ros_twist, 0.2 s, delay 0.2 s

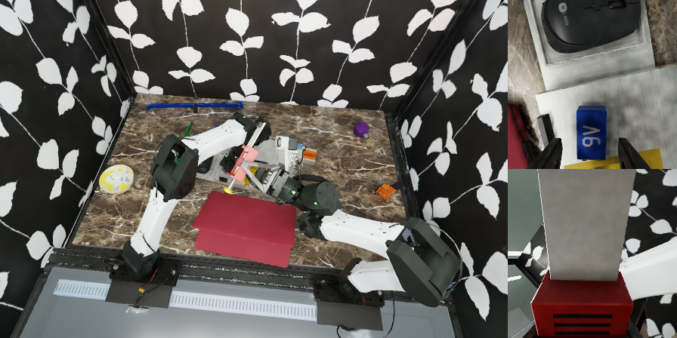R 176 19 375, 17 86 49, 58 31 -75, 50. L 367 93 66, 12 32 -94, 93 -37 0, 45. Camera -175 -28 909, 54 4 -84, 9 -100 2

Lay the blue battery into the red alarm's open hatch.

right_twist: {linear: {x: 0.000, y: 0.000, z: 0.000}, angular: {x: 0.00, y: 0.00, z: 0.00}}
right_gripper: {position: 0.008}
left_twist: {linear: {x: 0.001, y: 0.003, z: -0.001}, angular: {x: 0.00, y: 0.00, z: 0.00}}
left_gripper: {position: 0.045}
